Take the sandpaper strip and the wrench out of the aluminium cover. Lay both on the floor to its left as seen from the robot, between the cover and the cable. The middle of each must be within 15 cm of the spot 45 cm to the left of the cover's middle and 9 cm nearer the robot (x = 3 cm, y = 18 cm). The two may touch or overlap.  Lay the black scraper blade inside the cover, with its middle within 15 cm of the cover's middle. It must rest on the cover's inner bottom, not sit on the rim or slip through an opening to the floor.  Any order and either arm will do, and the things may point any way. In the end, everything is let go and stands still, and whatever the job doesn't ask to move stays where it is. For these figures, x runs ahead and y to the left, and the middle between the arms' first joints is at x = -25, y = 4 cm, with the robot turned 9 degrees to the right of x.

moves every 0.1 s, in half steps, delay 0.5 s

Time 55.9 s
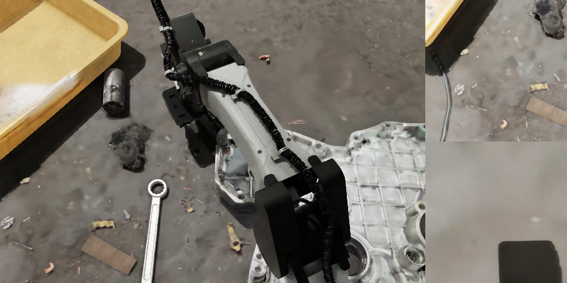C561 R489669359483593532587499549042 L429598296502588548600500496094

R504538489493500496500
R504520493
R505520491
R506520490493500496500
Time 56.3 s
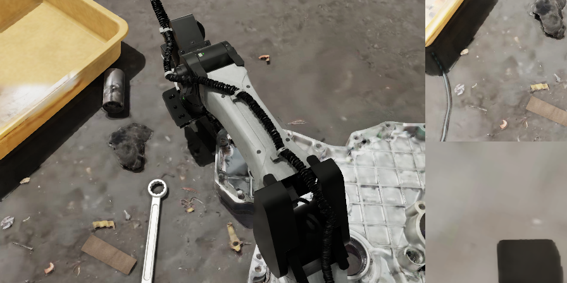C561 R489671359484593532587499549042 L429598296502588548600500496094

R507520488493500496500
R507520488493500496500
R507520488493500496500
R505518487493500496500
